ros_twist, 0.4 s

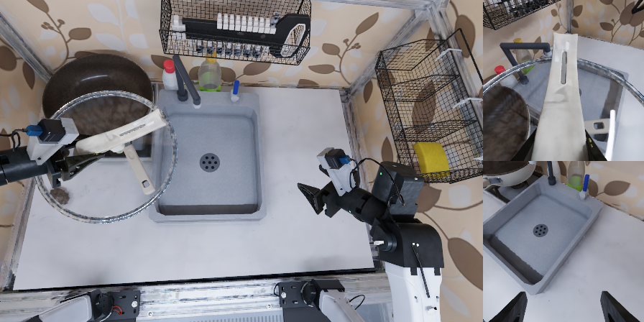R 294 -237 302, 60 47 -64, 60 -80 -2, 73. L 348 247 345, 44 -77 -46, -88 -47 -7, 39. Camera 143 9 862, 32 -13 -94, -4 -99 12

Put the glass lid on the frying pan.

right_twist: {linear: {x: 0.001, y: 0.001, z: -0.001}, angular: {x: 0.01, y: 0.00, z: 0.02}}
right_gripper: {position: 0.074}
left_twist: {linear: {x: 0.081, y: 0.078, z: -0.008}, angular: {x: -0.01, y: 0.00, z: 0.27}}
left_gripper: {position: 0.000}
